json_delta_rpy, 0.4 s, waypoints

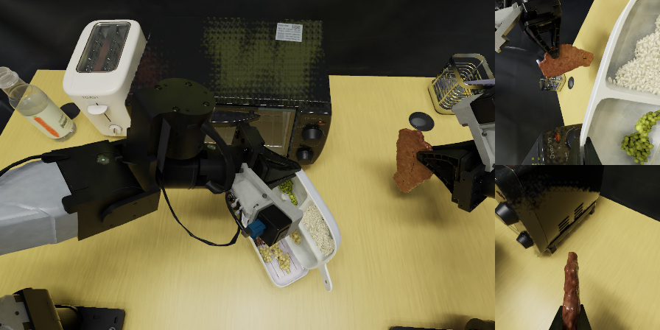R 278 -263 176, 65 51 -56, 61 -79 -2, 10. L 230 -46 207, 21 -89 -40, -45 28 -85, 5. Camera 53 -1 555, 46 5 -89, 5 -100 -3

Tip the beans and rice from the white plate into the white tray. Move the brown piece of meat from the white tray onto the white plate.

{"right": {"position": {"x": 0.0, "y": 0.1, "z": 0.1}, "grip": 0.00}, "left": {"position": {"x": -14.4, "y": 22.1, "z": 13.8}, "rotation": {"roll": -8.6, "pitch": -3.6, "yaw": 0.3}, "grip": 0.00}}
